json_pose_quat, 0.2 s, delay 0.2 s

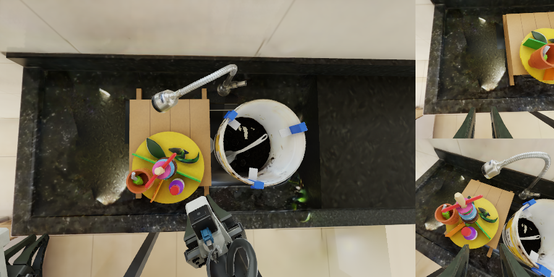R 361 -21 294, 68 33 -65, 42 -91 -2, 41. L 293 302 263, 59 -2 -81, -3 -100 0, 22. Camera 459 -10 692, 8 -7 -99, -1 -100 6
{"right": {"position": [0.361, -0.021, 0.294], "rotation": [0.098, -0.888, -0.194, -0.405], "gripper": 0.041}, "left": {"position": [0.293, 0.302, 0.263], "rotation": [0.004, 0.951, -0.015, 0.308], "gripper": 0.022}}

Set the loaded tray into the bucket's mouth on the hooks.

{"right": {"position": [0.376, 0.027, 0.301], "rotation": [0.107, -0.871, -0.218, -0.427], "gripper": 0.040}, "left": {"position": [0.288, 0.309, 0.261], "rotation": [-0.001, 0.954, -0.003, 0.300]}}
